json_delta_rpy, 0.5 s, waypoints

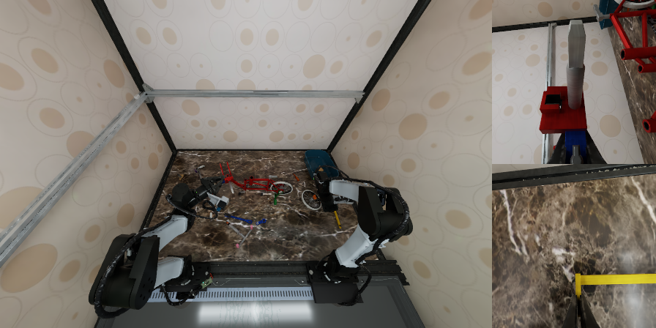R 285 -406 28, -1 -53 -85, -100 6 -2, 4. L 330 158 236, 65 -76 3, 10 5 -99, 13. Camera -55 63 793, 65 -1 -76, -1 -100 1

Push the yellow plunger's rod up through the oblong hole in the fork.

{"right": {"position": {"x": 2.0, "y": -0.1, "z": 23.5}, "rotation": {"roll": -0.2, "pitch": -1.1, "yaw": -0.1}, "grip": 0.00}, "left": {"position": {"x": -0.1, "y": 0.0, "z": 0.1}, "rotation": {"roll": 0.0, "pitch": -0.1, "yaw": 0.0}, "grip": 0.00}}
